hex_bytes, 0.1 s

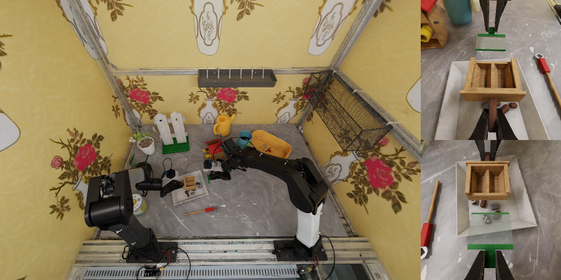R 1 717 360, -68 72 -14, -18 2 98, 11. L -157 740 326, 87 46 16, 19 -3 -98, 8. Camera 802, -1 77 64, 100 1 0

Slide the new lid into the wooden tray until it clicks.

81D808816800800800FFF800800800800800800FFF
